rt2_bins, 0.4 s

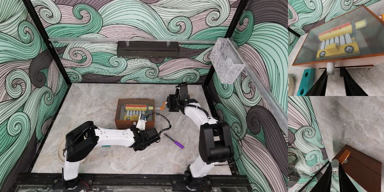R 419 -205 158, 62 32 -72, -76 1 -65, 15. L 279 -9 104, 83 19 -52, -3 -93 -37, 38. Camera -172 -52 900, 66 0 -75, 0 -100 1

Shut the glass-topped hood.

0 128 127 128 127 128 126 255 110 126 146 129 128 128 153
